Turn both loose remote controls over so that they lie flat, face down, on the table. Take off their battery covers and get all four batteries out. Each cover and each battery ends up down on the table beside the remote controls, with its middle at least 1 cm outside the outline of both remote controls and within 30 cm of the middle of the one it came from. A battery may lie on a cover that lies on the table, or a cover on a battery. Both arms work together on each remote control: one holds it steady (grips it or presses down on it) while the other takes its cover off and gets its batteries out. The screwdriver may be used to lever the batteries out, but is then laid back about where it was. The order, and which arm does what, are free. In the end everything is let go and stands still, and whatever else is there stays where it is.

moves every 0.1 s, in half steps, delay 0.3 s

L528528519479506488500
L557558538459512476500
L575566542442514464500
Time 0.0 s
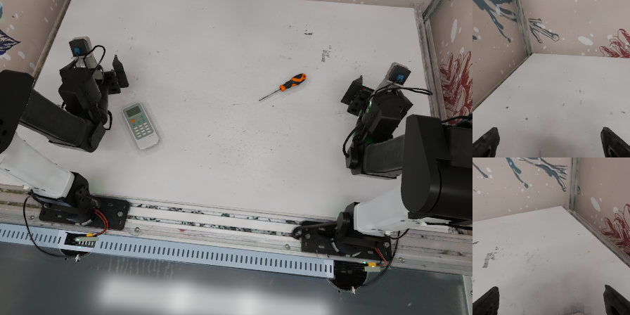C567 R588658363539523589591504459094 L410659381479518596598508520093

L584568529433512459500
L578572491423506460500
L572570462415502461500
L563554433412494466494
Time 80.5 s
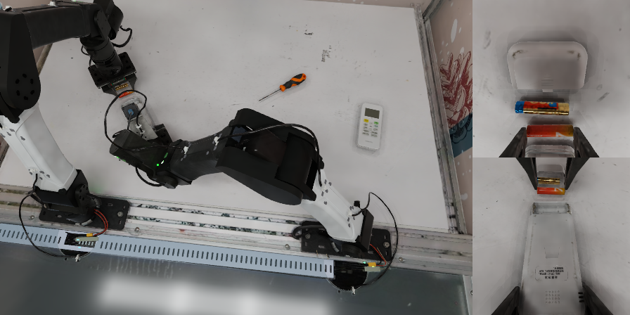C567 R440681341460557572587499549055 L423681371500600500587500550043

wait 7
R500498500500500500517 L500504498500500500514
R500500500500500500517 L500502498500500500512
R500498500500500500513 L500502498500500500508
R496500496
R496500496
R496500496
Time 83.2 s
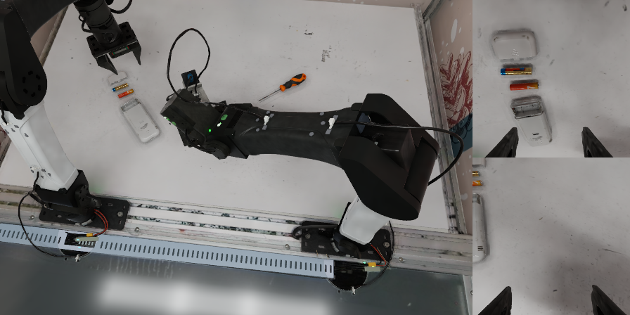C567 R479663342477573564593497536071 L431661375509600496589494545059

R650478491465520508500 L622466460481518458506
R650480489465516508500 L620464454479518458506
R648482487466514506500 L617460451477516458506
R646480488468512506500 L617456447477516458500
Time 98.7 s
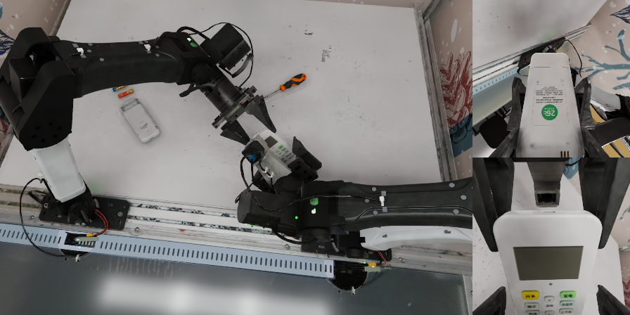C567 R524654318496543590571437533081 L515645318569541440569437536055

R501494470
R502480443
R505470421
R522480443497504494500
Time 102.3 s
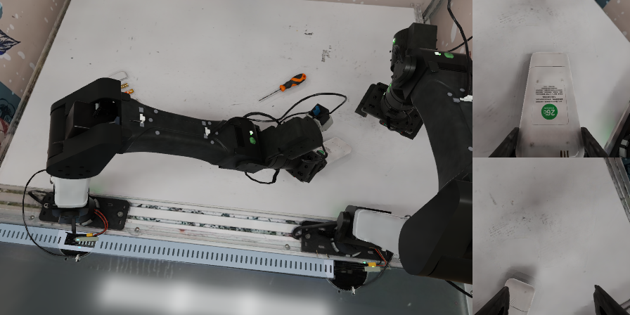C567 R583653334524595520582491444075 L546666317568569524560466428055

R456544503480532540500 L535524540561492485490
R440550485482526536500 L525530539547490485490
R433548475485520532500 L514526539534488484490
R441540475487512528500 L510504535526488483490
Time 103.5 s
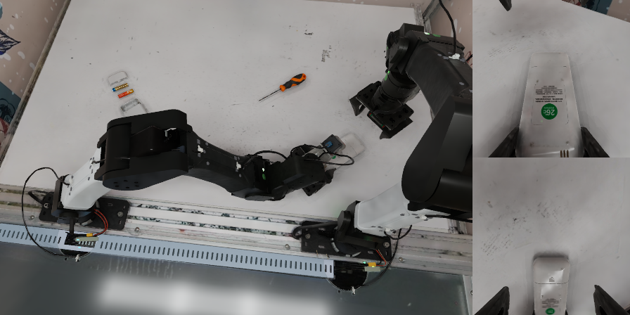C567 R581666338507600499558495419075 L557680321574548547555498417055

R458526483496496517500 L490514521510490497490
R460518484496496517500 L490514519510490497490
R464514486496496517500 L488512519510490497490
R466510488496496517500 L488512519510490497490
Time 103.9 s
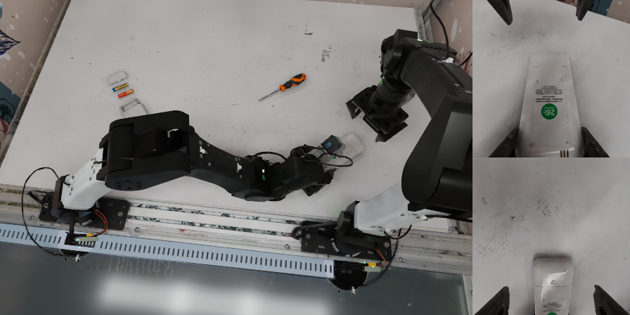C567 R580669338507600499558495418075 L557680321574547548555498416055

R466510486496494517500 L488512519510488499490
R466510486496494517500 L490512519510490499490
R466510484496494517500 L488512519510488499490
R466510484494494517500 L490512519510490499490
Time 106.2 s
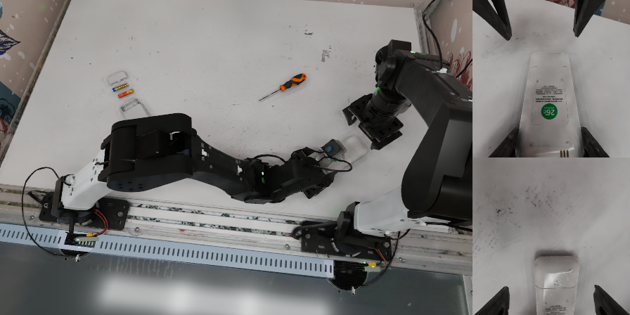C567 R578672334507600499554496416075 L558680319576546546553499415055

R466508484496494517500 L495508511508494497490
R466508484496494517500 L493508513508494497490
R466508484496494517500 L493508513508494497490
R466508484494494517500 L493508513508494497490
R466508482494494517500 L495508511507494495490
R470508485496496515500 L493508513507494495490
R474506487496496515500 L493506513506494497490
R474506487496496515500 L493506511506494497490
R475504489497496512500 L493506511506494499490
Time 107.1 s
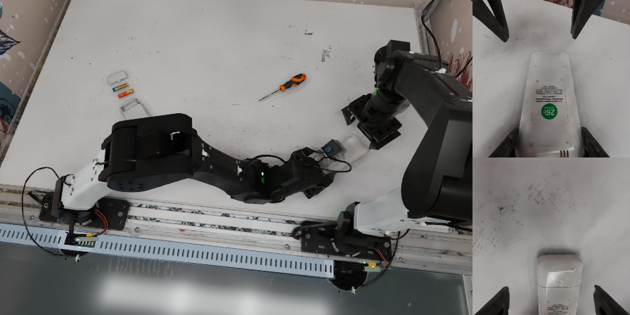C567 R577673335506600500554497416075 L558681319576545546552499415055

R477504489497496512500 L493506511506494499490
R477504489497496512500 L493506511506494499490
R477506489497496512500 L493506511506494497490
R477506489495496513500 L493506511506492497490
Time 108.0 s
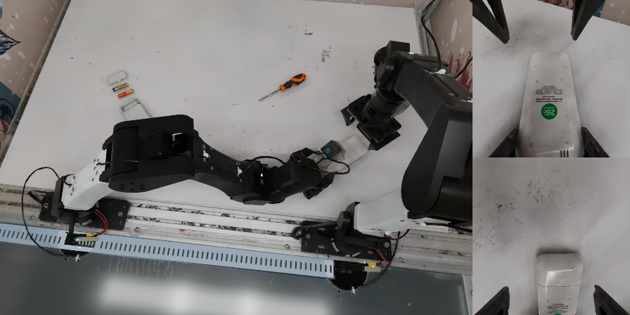C567 R577673334505600500554497416075 L558681319577544547552499415055

R481504492497496510500 L495504513504494500490
R483504492497496508500 L495504513504494500490
R485502492497498508500 L495504513504494500490
R485502492497498508500 L495504513504494500490
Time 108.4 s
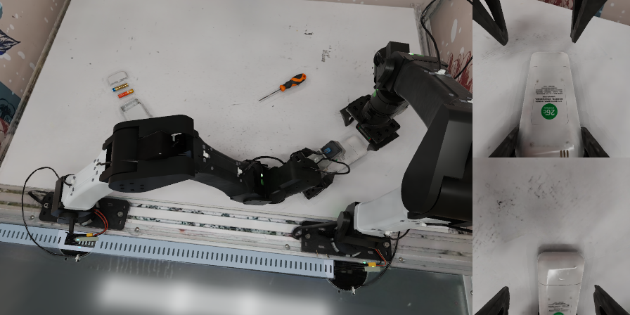C567 R576673334504600500554498416075 L558681319577544547553499415055

R485504492497498508500 L495504513504494500490
R485502492497496508500 L495504511504494500490
R485502492497496508500 L495504509
R485502492497496508500 L495504507
R485504492497498508500 L495502507
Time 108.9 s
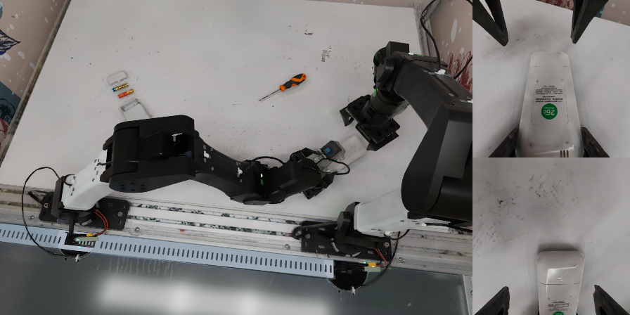C567 R576673334503600500554498416075 L558681319576544547553500415055

R485504492497498508500 L496502504
R487502491497498506500 L496502502
R489502489497498506500 L496502502
R489502491496498504500 L496502504
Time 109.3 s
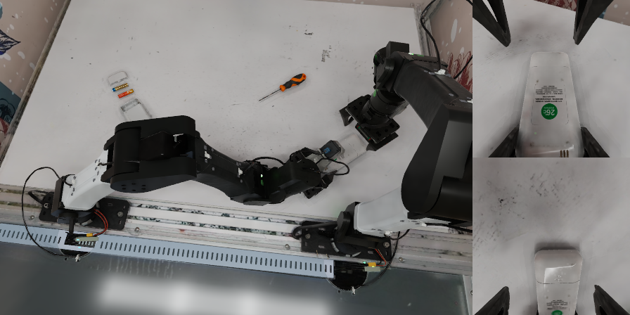C567 R576673334502600500554499416075 L558681320576543549554500416055

R489502491496498504500 L496502504
R491502491496498504500 L496502504
R491502491496498504500 L496502502
R491502489496498504500 L496502502
R496504486496498504500
R500504482496500504500 L498500500
R504506479496500504500 L500500500
R502504484
R501502488
R497502492
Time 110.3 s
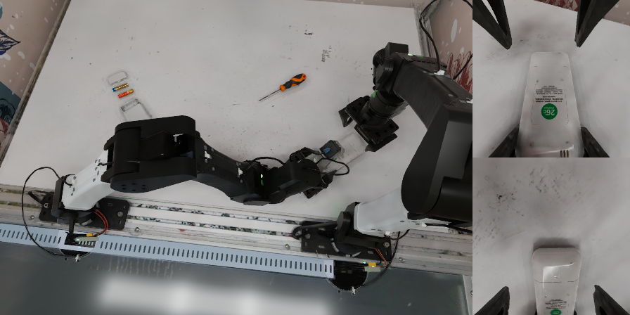C567 R575673333502600499555499416075 L557681320576543549554501416055

R495502493
R495502493
R497502492
R497502492
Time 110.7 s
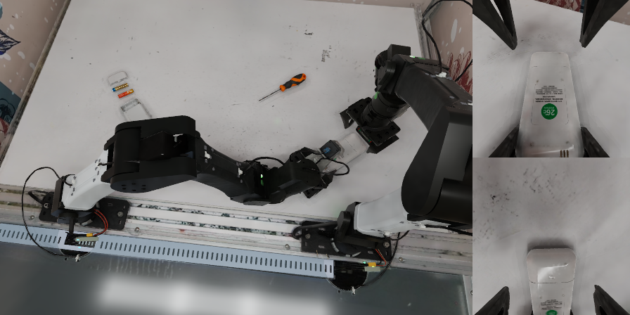C567 R576673333502600499555498416075 L557681321575543550555501416055

R495502493
R495502493
R495502493
R495502493
R495502493
R495500493
R497500494
R498500496
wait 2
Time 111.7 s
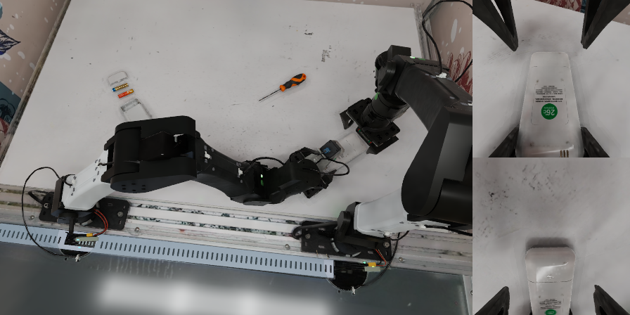C567 R576674332501600499555499416075 L557681321575543550555501416055

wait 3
R502512500498500502494
R504520502500500500494
R504526504
R503522508
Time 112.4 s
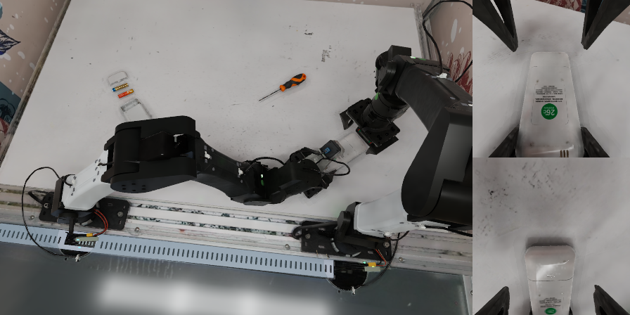C567 R575674332500600499555499416075 L557681321575543550555501417055

R503522512
R503524512
R505526509
R505528509
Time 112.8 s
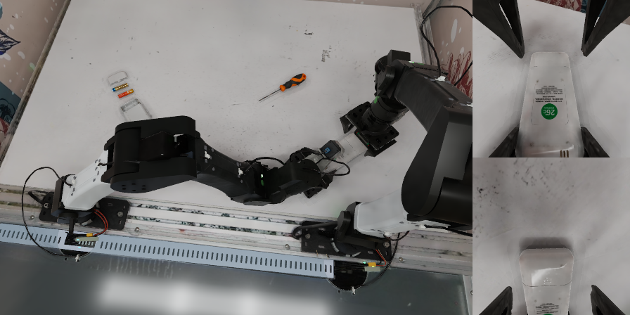C567 R576676331500600499555499416070 L557681321575543550555501417055

R505524511
R505520511
R503514510
R503510508
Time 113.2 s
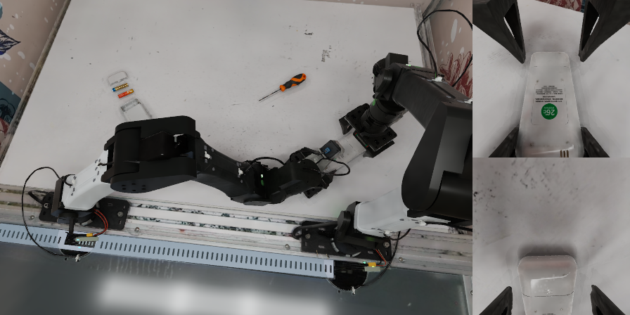C567 R576678331500600499555499416070 L557681321575543550555501417055

R503510506
R502510504
R502510504
R502510504
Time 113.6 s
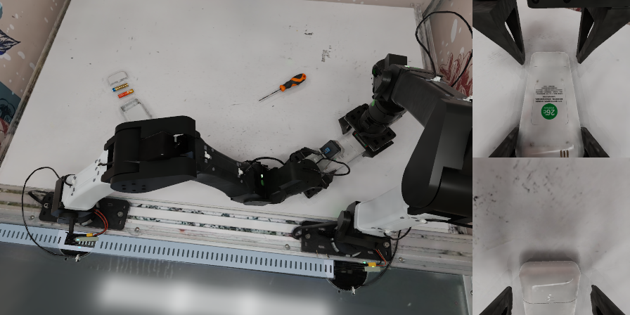C567 R576679332500600499555500417070 L557681321575543550555501417055

R502510504
R502508504
R502508504
R502504502
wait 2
R500500502
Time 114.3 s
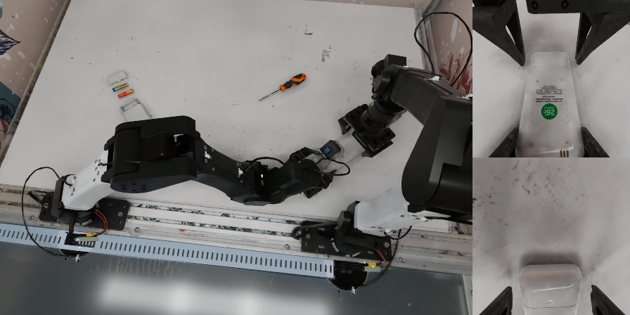C567 R576680332500600499555499417070 L557681321575543550555501417055

hold
R500500502498500500495
R500500502498500500495
R500500502500500500490
R500498502500500500490
R500496502500500500490
R500496502500500500490
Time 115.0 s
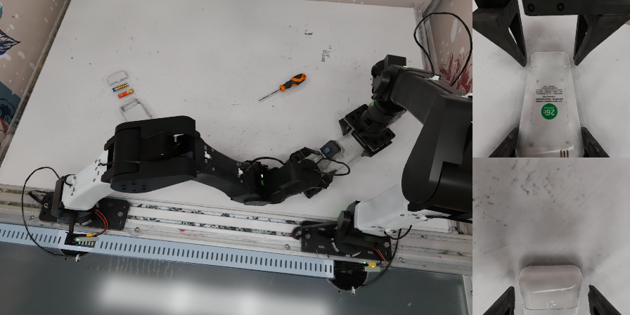C567 R576681332500600498555499417064 L557681320575543550555501416055

R500496502500500500490
R500496502500500500490
R500496502500500500495
R500496502500500500495
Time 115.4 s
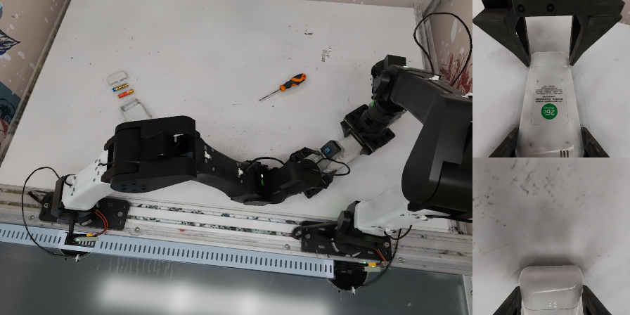C567 R576681332500600498555499417054 L557681320575543550555501416055

R522496518500500500495
R544494531500500500505
R563492545
R579490559505498493500 L496500502
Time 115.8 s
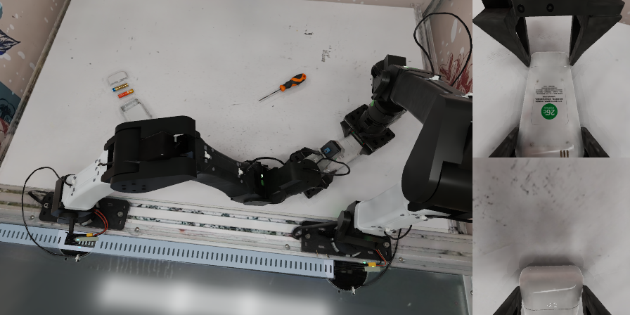C567 R576681332499600498555499417053 L557681320575543550555501416055

R588490565509498489500 L494500503
R571494554507494493500 L494500501
R548498535503494494500 L496500500
R539500528502494496500 L496500500
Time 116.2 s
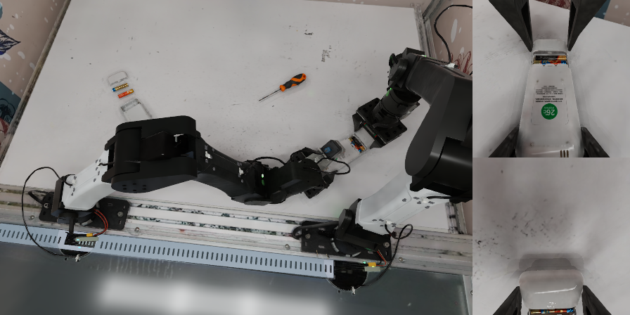C567 R585680338496600497553499415054 L558681320576543549554500416055

R535500522500494496500 L496500500
R535500522 L496500500
R532500516 L496500500
R524500513 L496500502
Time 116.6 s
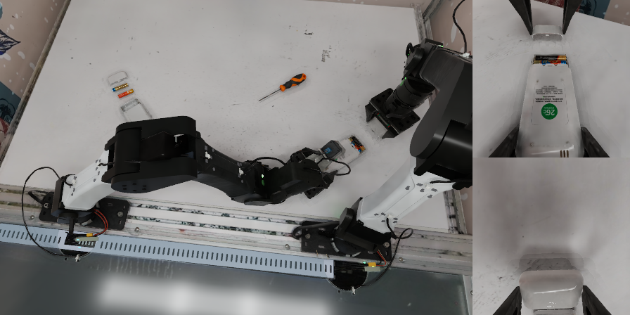C567 R592680344498600499554500416054 L558681320576543549554500416055

R517500508 L496500502
R515504508 L496500502
R517506506 L496500502
R519510508 L496500502
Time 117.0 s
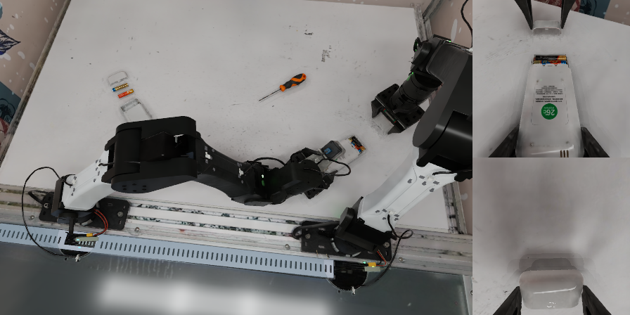C567 R596680347498600499555501417054 L558681320576543550555501416055

R519510510 L496500502
R515506510
R513502511
R511498509
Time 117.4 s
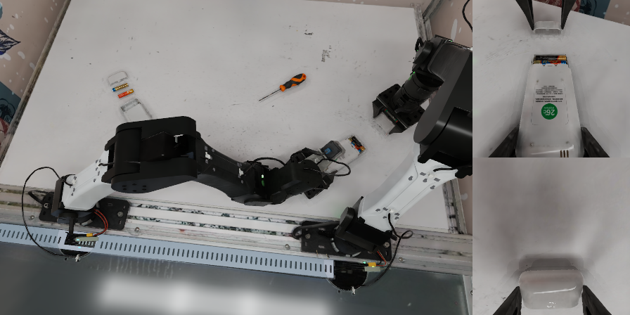C567 R597681347497600498555500417054 L558681320576543550555501416055

R511498509
R509500507
R507500505
R507500505
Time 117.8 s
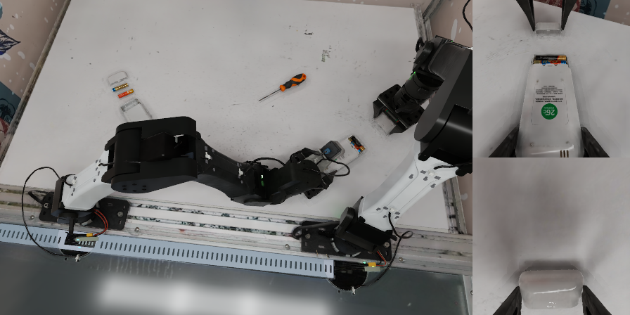C567 R598682347497600498556500417054 L558681320576543550555501416055

R507500505
R507500505
R507500505
R507500505
R504500504
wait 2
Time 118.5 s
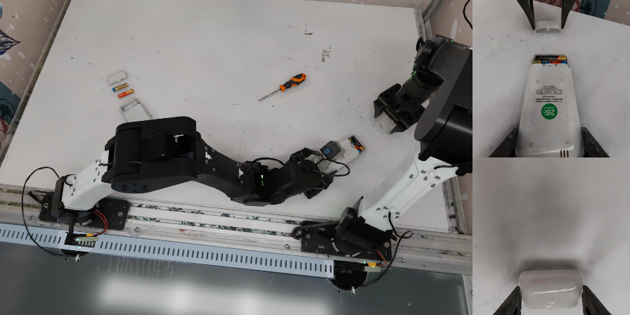C567 R599682348498600498556499417054 L558681320576543550555501416055

hold
R500500500500502500514
R500500500500502500513
R500500500500500500509
hold
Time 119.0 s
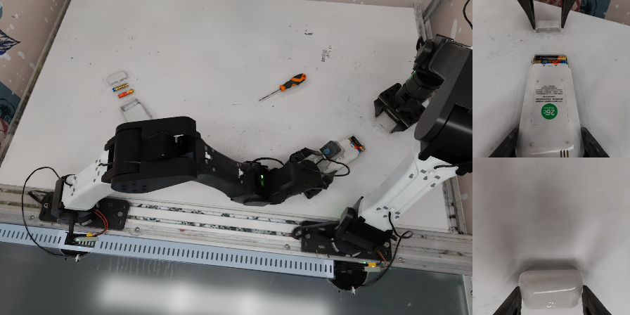C567 R599682348499600498556499417055 L558681320576543550555501416055

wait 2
R500462500
R498422500
R489400511500478500500
R476394517500454500500
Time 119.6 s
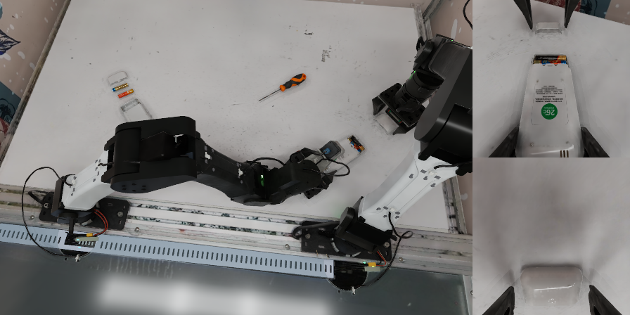C567 R599681348499600498556499417066 L557681320575543550555501416055

R460420521498428502500
R442446525494410503500
R436470525493398505500
R437486529493394505500
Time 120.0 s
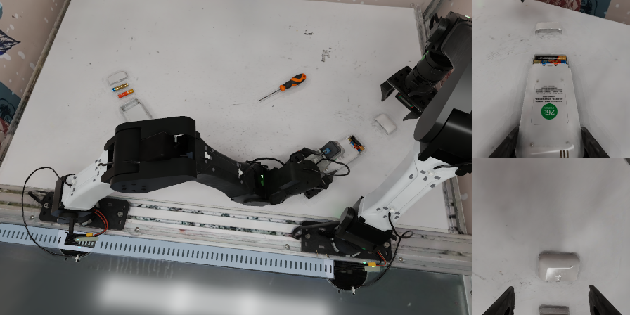C567 R600669354500600501564500423066 L557681320575543550555501416055

R437496529493392505495
R435496531493390505495
R431494532494388505500
R431492532496388504500
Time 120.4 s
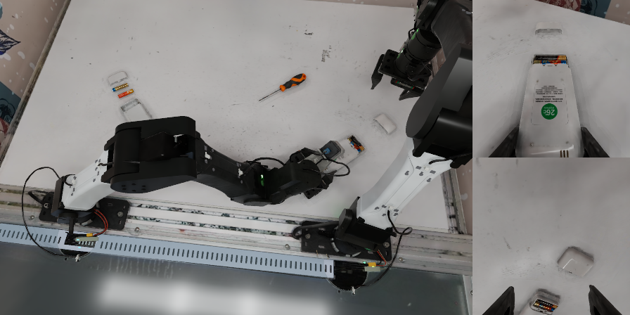C567 R593663360500600501590500456066 L557681320575543550555501416055

R428494526496388504500
R428494524495390507500
R426496524495390507500
R424498523494390505500
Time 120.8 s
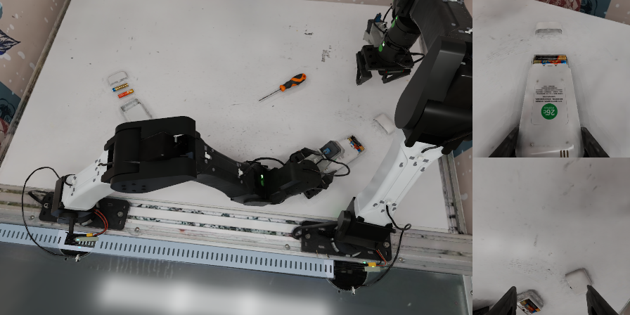C567 R583663368500600500599500515062 L557681320575543550555501416055

R419500515494388505495
R417498511495388507495
R417498509495388507500
R419498509495390507500
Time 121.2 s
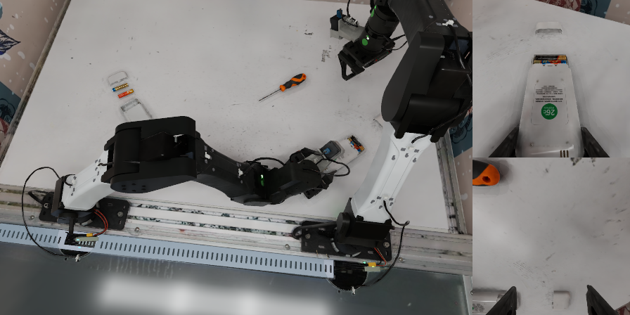C567 R572662375500600500577500563061 L557681320575543550555501416055

R416500503493390507500
R413502500493388507500
R411504496493388507495
R411506492493390507495
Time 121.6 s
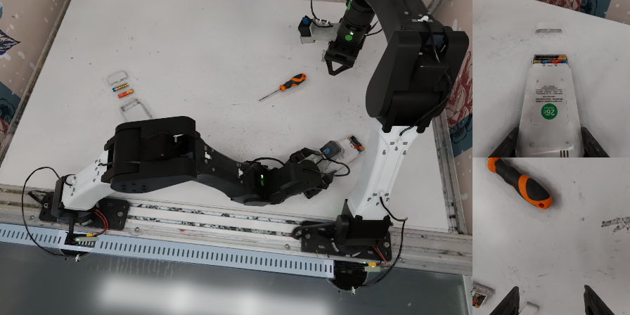C567 R561661379499600501534499594057 L557681320575543550555501416055

R418524487493400507500
R426542484491408507500
R448558484491434507500
R466572484491456505500
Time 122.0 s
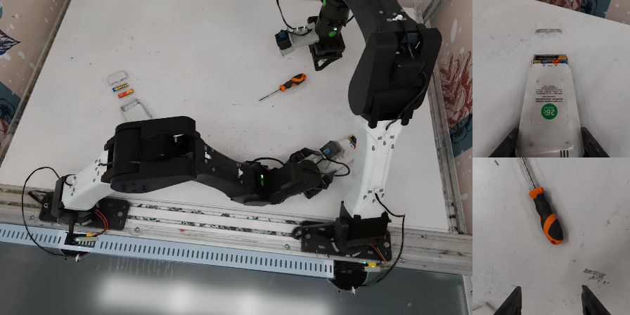C567 R549662382499600501481499598053 L557681320575543550555501416055

R480558484491476505500
R485534488494488505500
R485516490497492506500
R486510485494496505500
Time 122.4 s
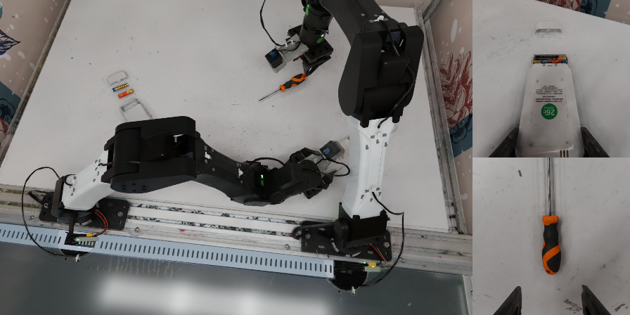C567 R542669381498600498451501587053 L557681320575543550555501416055

R486506481493496505500
R486504481493498505500
R486504481493498505500
R486504481493498505500
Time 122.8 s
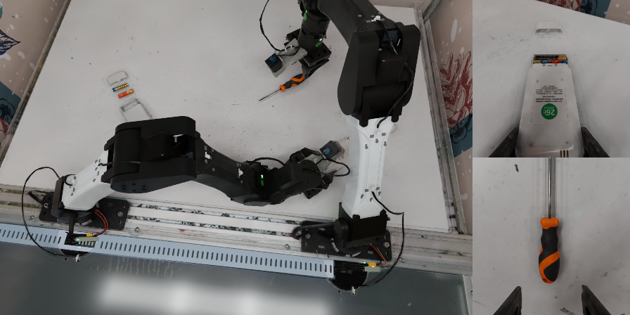C567 R542671382498600499448500586053 L557681320575543550555501416055

R486504481493498505500
R486504481493498505500
R488506481493498505500
R490506483492498503500
R494504485494498501500
R499502488
